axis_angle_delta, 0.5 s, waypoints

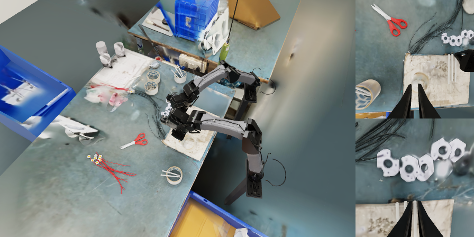R 460 -51 25, 30 -16 -94, -30 -95 6, 12. L 450 174 150, 37 -22 -91, -29 -95 11, 14. Camera 364 702 1161, 8 -52 -85, -99 -15 0

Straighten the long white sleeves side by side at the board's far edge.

right position: -1.9 0.2 6.6; rotation: 0.15 0.20 0.97 0.4; gripper: 1.2
left position: 0.0 0.0 0.0; gripper: 1.2
